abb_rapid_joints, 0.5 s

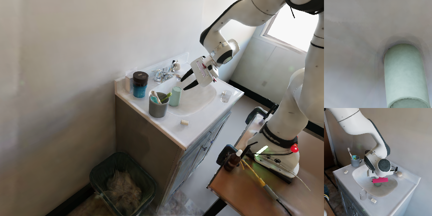R joints 22 17 -34 -140 91 140 82, 512 -43 19, 44 44 -78, -76 64 -7, 73. Camera 117 742 579, 41 -63 -66, -75 -65 15
MoveAbsJ [21.9,17.2,-34.5,-139.9,90.6,140.2,82.4], vmax, fine, tool0;
g_MoveTo 73.0;

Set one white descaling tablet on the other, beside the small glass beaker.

MoveAbsJ [26.7,-3.9,-32.0,-156.2,74.9,157.6,75.7], vmax, fine, tool0;
g_MoveTo 46.9;
